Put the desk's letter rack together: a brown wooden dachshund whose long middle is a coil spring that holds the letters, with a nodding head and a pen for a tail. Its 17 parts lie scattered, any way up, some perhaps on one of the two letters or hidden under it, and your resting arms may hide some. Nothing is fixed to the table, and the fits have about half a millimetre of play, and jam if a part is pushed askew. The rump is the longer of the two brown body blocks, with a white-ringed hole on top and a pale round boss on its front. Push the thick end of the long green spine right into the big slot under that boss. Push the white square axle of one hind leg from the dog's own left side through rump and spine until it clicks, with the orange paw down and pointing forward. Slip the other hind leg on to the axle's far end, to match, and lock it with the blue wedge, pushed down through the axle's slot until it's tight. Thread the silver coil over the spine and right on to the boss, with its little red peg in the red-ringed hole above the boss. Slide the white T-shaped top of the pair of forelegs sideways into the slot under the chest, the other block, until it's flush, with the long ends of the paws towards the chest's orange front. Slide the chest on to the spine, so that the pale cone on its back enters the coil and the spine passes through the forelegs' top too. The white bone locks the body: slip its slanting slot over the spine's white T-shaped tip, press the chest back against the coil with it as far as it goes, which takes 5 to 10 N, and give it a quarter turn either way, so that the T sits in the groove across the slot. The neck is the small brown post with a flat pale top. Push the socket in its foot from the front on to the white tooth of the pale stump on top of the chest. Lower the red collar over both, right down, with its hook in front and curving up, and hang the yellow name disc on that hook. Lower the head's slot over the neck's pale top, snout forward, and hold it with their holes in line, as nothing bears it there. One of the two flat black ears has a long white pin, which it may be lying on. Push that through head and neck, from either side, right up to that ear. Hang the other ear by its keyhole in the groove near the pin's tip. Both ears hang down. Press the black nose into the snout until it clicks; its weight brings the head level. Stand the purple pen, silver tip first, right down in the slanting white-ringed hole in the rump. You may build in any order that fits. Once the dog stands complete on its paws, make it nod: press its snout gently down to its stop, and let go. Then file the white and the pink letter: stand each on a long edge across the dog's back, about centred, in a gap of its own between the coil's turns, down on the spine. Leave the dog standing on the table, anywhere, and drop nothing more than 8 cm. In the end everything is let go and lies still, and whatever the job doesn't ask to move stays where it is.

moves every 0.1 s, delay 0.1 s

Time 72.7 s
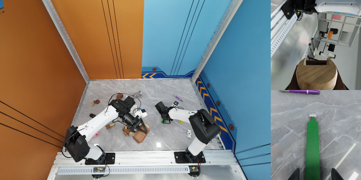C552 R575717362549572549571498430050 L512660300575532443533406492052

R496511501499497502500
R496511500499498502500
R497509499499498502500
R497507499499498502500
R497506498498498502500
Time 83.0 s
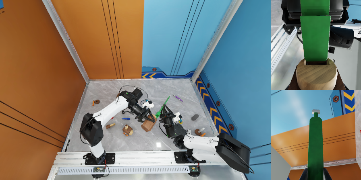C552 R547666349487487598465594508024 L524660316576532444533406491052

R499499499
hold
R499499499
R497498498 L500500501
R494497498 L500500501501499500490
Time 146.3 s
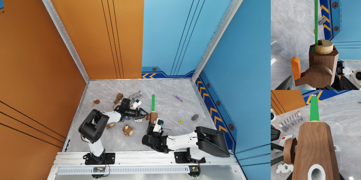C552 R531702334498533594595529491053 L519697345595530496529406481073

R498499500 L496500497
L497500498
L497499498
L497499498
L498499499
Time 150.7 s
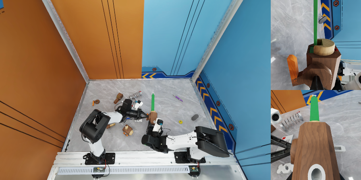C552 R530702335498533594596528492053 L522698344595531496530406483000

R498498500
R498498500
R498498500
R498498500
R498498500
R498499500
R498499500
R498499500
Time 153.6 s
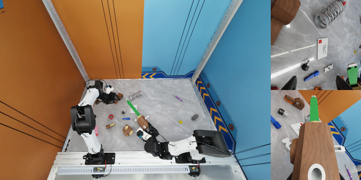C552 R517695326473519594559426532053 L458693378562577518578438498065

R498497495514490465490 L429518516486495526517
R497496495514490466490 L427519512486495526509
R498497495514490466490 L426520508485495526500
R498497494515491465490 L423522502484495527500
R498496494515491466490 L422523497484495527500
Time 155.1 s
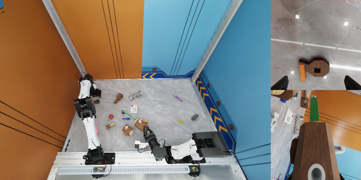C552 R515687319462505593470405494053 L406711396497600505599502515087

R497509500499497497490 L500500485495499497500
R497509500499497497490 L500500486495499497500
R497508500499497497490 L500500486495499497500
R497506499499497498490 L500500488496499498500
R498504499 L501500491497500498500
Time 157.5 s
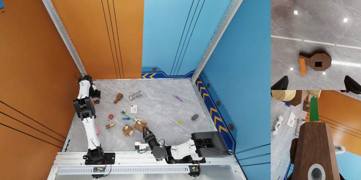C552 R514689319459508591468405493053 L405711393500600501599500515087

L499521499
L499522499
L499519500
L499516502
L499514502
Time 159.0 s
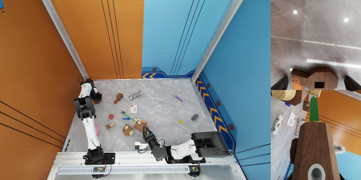C552 R514689319459507591468405493053 L405722393500600501599500515068

L499500500500500501460
L499500501500500501460
L499500501500500501460
L499500501500500501460
hold
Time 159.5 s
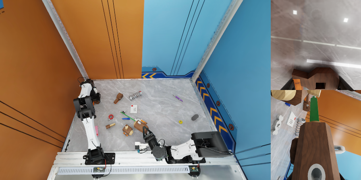C552 R514689319459507591468405493053 L405721393500600501599500515062

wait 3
L500496501
L500493501
L500481501
L501471499
R500499500 L515456497499507499490
R500499500501499500490 L530451492498514499490
L547453484497524498490
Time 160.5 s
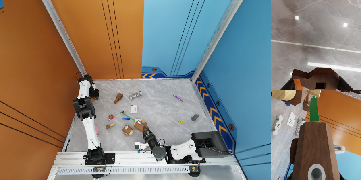C552 R514689319459507591468405493053 L405710396498600507599501513062

L561450481499531499490
L565448478502536499490
L564449477503538499490
L561458472503538499490
L561467471502539499490
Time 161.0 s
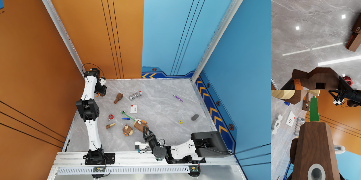C552 R514689319459507591468405493053 L430686392500599514595504469062

L559473466501540499490
L559472466503541499490
L558474462504541498490
L557475460504541498490
L555478457505542498490
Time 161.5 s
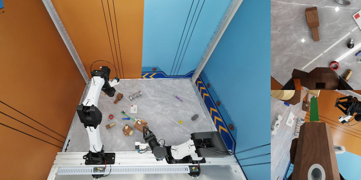C552 R514689319458507591468406492053 L453673379506598518568509427062

L555480456505542498490
L553485453504542498490
L553486453505542498490
L551491450504543498490
L550494448504543497490
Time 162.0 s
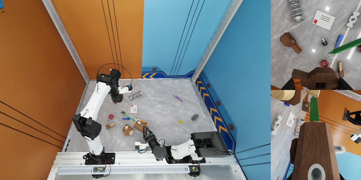C552 R514689319458507591468406492053 L471665363515597520526515405062

L549498446503542496490
L549501445503541496490
L548505443501541495490
L548508442501541495490
L541512447500536495490
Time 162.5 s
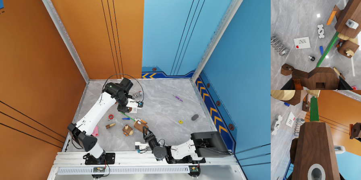C552 R514689319458507591468406492053 L491663338526596513469521407062

L535514452499532495490
L526517468499522495490
L521519480498514496490
L515517491498507496490
L513514495498504496490
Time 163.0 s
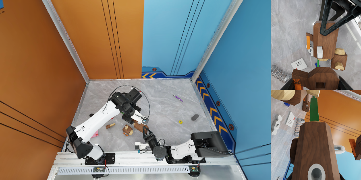C552 R514689319458507591468406492053 L500669326530595505445522419062

L511509496498503496490
L509505495498502497490
L507503495497502497490
L506504494497502497490
L505504494497502498490
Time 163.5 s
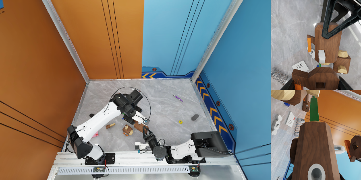C552 R514689319458507591468406492053 L501670327531595506445523420062

L505504494497502498490
L504503495497502498490
L503503496497501499490
L502502497
hold
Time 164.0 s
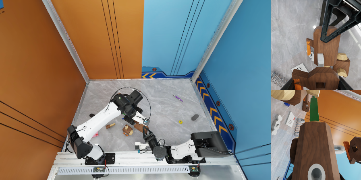C552 R514689319458507591468406492053 L502671325533594503444523420062

hold
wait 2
L500503500
L501505499500498500490
L503509499
L505511499
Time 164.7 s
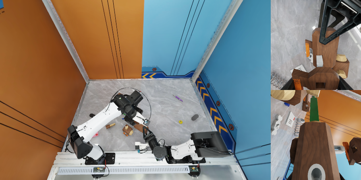C552 R514689319458507591468406492053 L503673324533595502443521420062

L505508502
L505505503502497499490
L503501504502497499490
L502499504502497499490
L500499504
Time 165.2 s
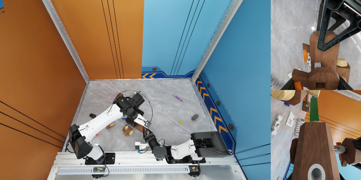C552 R514689319458507591468406492053 L504676324533594502444521420062

L499499503
L498499503
L498498503
L498498503
L498498502
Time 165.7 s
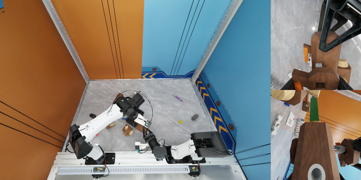C552 R514689319458507591468406492053 L505676324534594502445522419062

L498498502
L499499501
hold
hold
hold
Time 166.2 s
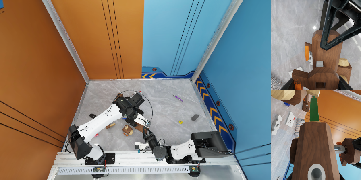C552 R514689319458507591468406492053 L504676325533594504446523419062

hold
L500501500
L500502500
hold
L501502500
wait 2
L501502500
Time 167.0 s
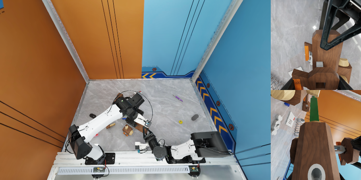C552 R514689319458507591468406492053 L504676325533594504446523419062

L501502500
L501502500
L501502500
L501502500
L501502500
L502504500
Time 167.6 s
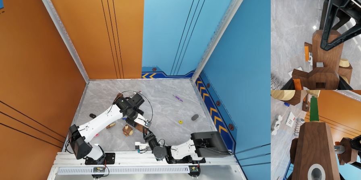C552 R514689319458507591468406492053 L504677325533594504446523419062

L502506500
L502506500
L502504500
L502502500
hold
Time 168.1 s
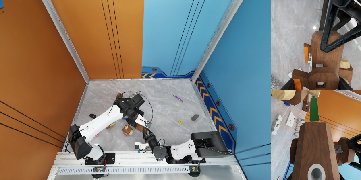C552 R514689319458507591468406492053 L505678325533594504446523419062

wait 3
R500499500 L501503501
L501504501
R499498500 L503508501
R499497500500500502490 L504511501
R499497500 L505513501
R499496500 L505514501
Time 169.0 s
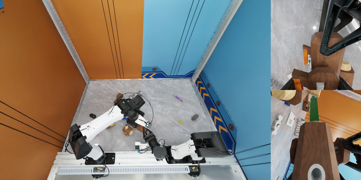C552 R514689319458507591468406492053 L506681325534594504446523419062

R499496500 L504510502
R499496500 L503507501
R499496500 L502505501
R498496500 L501505501
R498495500 L501506501
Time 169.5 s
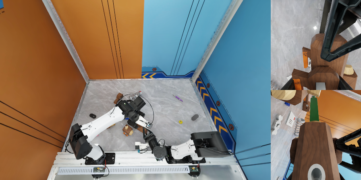C552 R514689319458507591468406492053 L507683325534594505446524419062

R498495500500499503490 L501506501
R498495500500499503490 L501505501
R498495499 L501504500
R498497499500499502490 L501503500
R499498499 L500503500
R499498499500500501490 L500502500
R499498500 L500502500
R499498499 L500502500
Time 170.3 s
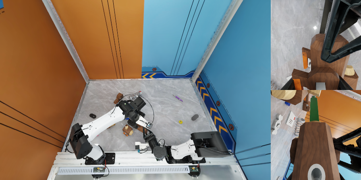C552 R514689319459507591467406492053 L507683325534594504446523419062

R499497499
R499497499
R499497500
R499497500
R499497500
R499497500
R499497500
R499497500
R499497500
R499497500
R499497500
R499497500
R499497500 L500500500499500501514
R499497500 L500500500499500500514
R499497500 L500500499499500500512
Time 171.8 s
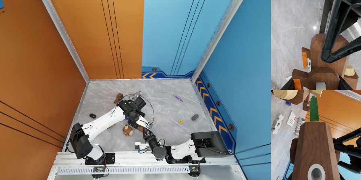C552 R514689319459507591467406492053 L507684326534594505446523419074

R499497500 L499501497
R499497500 L499501497
R499497500 L498501497
R500497502499501502490 L497499498
R500497504498502502490 L497496499500500500500
R501492509495504504490 L495487500
R502487513492507507490 L493479499
R508480518489509509490 L489464498
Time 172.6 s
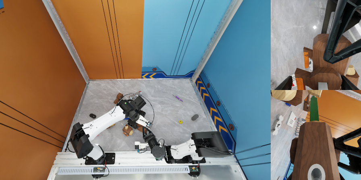C552 R513687320461509591469405496053 L507681327534594505447523418074

R512479520488511510490 L485457495
R519482519487511507490 L479444494500501500500
R526486519487513505490 L472436490499501501500
R537490519487516503490 L469433501504498499500
R544497516487516497490 L468433515510494496500
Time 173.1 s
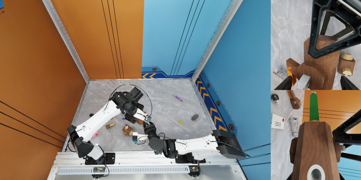C552 R515669327468512594498401512053 L503659329538592511449530419075

R547503510488514492490 L465438528514489495493
R551503508488514490490 L465441535518486495493
R553500504489514490490 L469460548516481499489
R555495502489514490490 L471479557512476503493
R560494500490514490490 L481514555501475510489
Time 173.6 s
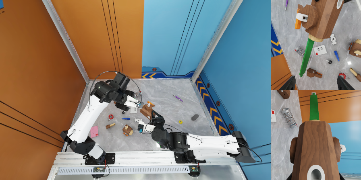C552 R525658331478520595513404523053 L492641341540587530465545417063

R564494498491514489490 L489539550493474513492
R564498496492513487490 L496555536488477515488
R562501495493512486490 L498559528488478516492
R553507496495511484490 L498562517488479518489
R546511497496509482490 L498565509488480519493
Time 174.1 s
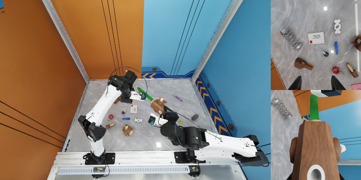C552 R543646330487527596529409529053 L491664358511597520484522404043

R535516498497507481490 L499566496489483521500
R527516498498505481490 L500565487491485522500
R522516499498504481490 L498563482494488521500
R520515499499504482490 L497562482497490520500
R519514499499504482490 L492556492501493514500
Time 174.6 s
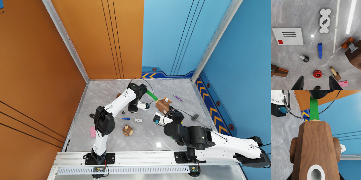C552 R547646330490529595528409530053 L492692350484599499494498400040

R518513499499504483490 L490549504505495507500
R515512499499503484490 L491536512508497502500
R513511499499502485490 L494526516509498499500
R511509499499502487490 L497513517509498498500
R509507499499501490490 L498506515508499498500
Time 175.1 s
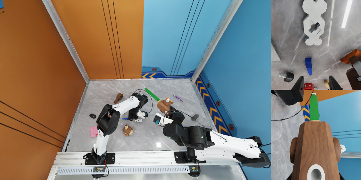C552 R549648330494529595522407530053 L488711346474596495498494400040

R507506499499501492490 L499500513507499499500
R505504499499500495490 L498497511506499500500
R503502500 L497494509505499500500
L496494508505499501500
L496494508505499501500
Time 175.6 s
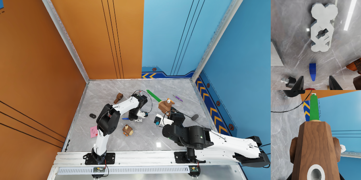C552 R551649330497531595516406531053 L489713348476597497498497400040

L496494507504499501500
L496494506504499501500
L497494505503500500500
L499495503
L500495501
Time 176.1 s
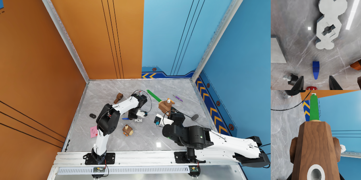C552 R552649330498531595515406531053 L488713349474597500499499400040

L501495500
L501496500
hold
hold
hold
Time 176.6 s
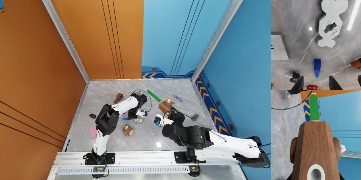C552 R552649330498530595515406530053 L488712350475597501499501400040

hold
L498505499
L496509500
L495513500
L495515501
L496515502
L497514503
L499512504
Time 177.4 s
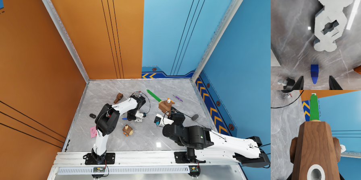C552 R552649330498530595515406530053 L485717348474597500499499400040

L501511504
L501510503
L501509502
L500508501
L500507501
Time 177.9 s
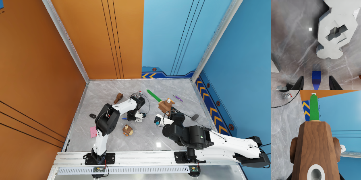C552 R552649330498530595515406530053 L485720349476597501499501400040

L500506500
L499506500
L499506500
L499506499
L499505499498500502461
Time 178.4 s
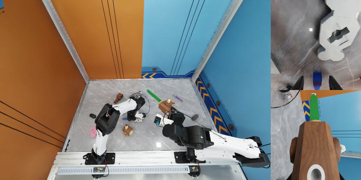C552 R551649330497531595515406531053 L486720350476597502499502400040

L499505499498500502461
L499505499498500502483
L499505499498500502488
L499504499499500502488
L499504499499500501488
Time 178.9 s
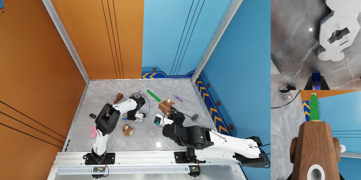C552 R551649330497531595515406531053 L486720350476597501499501400013

L499504499
L499504499
L499504499
L499504499
L499504499
L499504499
L499504499
L499504499
L499504499
L499504499
L499504499
L499504499
L499504499
R503502500500501499490 L500498500
R505504501499502499490 L501492501500500500490
R513511501498504497490 L498480500501499497490
R520516502497506496490 L495468499501499493490
R519525496496504494490 L487458495504498481490
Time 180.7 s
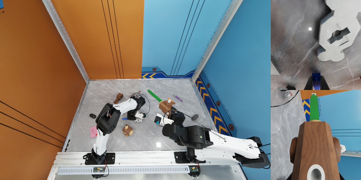C552 R554652331501531595516406531053 L485720350475597500499500400013

R515530491496502494490 L481448491507498468490
R506531485497498495490 L481448487513500459490
R500531482498496496490 L490452490519504453490
R497527480500494497490 L513460498525509452490
R497524480502494497490 L531463506529513452490
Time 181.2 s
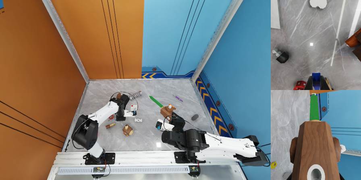C552 R555663326500536593511407535053 L471707343507599509507508401013

R498522480504492497490 L551456516532516453490
R499520480505491498490 L561447521534518453490
R501514484506489500490 L567434521534520454490
R501508487507488502490 L569426517533521455490
R502501493508489503490 L570419508532524456490
